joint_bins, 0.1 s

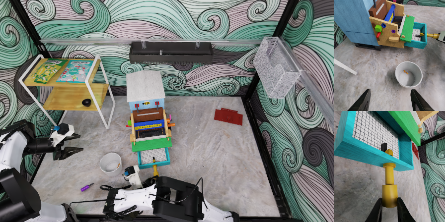R joints 84 130 89 -87 56 76, 174 -11 90, 79 -43 -43, 6 -65 76, 21. L joints 31 83 66 -77 58 101, 268 294 219, 40 -75 -53, -91 -41 -10, 58. Camera -124 -68 885, 65 1 -76, 1 -100 0

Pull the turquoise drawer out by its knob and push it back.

127 129 130 127 127 127 0 128 128 128 128 128 128 161
